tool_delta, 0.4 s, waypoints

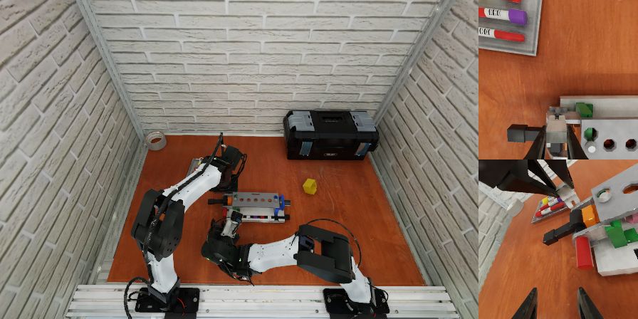R -73 823 356, -28 38 88, 83 56 2, 38. L -50 791 487, 2 95 32, 100 -1 -2, 19. Camera 895, 1 78 62, 100 -1 0

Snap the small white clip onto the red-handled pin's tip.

R500500500500500500501 L497500502500499501481
